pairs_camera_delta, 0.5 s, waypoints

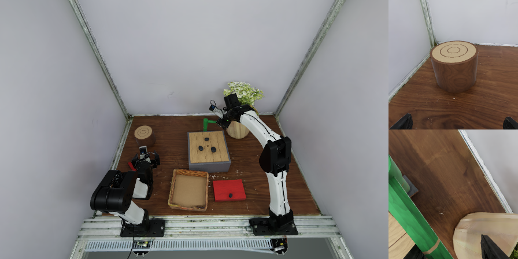R 167 -54 953, -21 12 97, 55 -81 22, 61. L -275 141 887, -27 -58 77, 96 -14 23, 94. Camera 873, -1 -65 -76

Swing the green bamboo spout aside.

R: position x=+2 y=-7 z=-9 rotation rx=-0.3 ry=+0.7 rz=+0.4 grip=-1 | L: position x=+0 y=+0 z=+0
